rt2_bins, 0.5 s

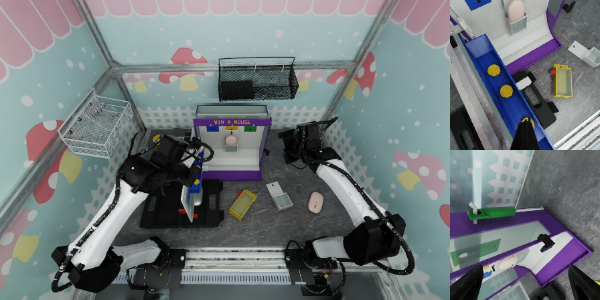R 399 -209 259, 75 21 -63, -55 -32 -77, 89. L 231 150 311, 51 -34 -79, -55 -84 0, 0. Camera -126 37 881, 62 1 -78, 0 -100 -1

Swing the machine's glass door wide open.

0 166 129 142 169 155 120 9 140 174 129 126 126 173 254
